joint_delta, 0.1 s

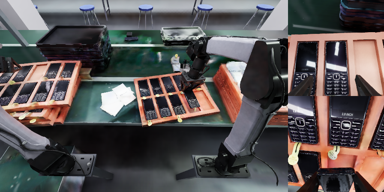R joints 10 112 90 -69 -4 -4, 355 -232 76, -4 7 -100, 25 -97 -8, 56. L joints 50 116 108 -47 25 34, 386 660 185, 65 12 -75, 14 -99 -3, 73. Camera -70 -4 557, 61 1 -79, 1 -100 -1

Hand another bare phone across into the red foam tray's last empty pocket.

R501501498504501502493 L504513498492516500499
